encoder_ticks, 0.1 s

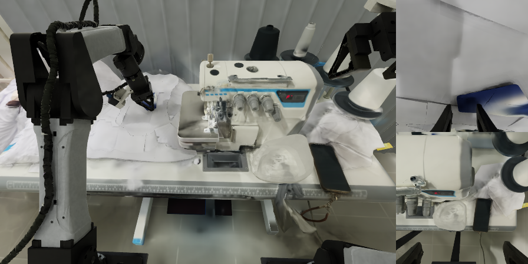R joints -12 77 99 -84 -6 -11, 274 -269 307, 47 1 -88, 1 -100 -1, 93. L joints 1 138 124 -73 11 -108, 482 199 58, 6 -20 -98, 95 31 0, 31. Camera -9 4 468, 66 3 -75, 3 -100 -2
1914,2919,3169,1088,1977,1922,93,2054,3614,3457,1220,2177,815,31

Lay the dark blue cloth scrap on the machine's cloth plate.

1914,2919,3169,1088,1977,1922,93,2054,3614,3458,1219,2177,815,31
